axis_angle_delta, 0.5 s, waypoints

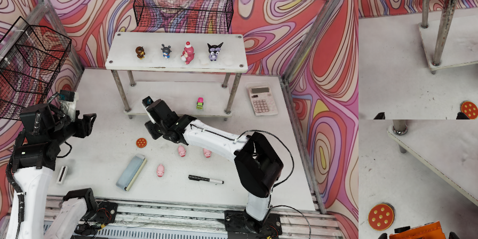R 319 87 136, 52 48 -71, 67 -74 0, 46. L 262 308 257, 85 -13 -51, -14 -99 1, 57. Camera -122 -44 853, 54 4 -84, 6 -100 0

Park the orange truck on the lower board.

right position: 12.0 -0.2 -1.0; rotation: 0.01 -0.11 -0.99 38.8; gripper: 0.2
left position: 0.0 -0.1 0.2; rotation: 0.07 -0.88 0.47 0.5; gripper: 5.7
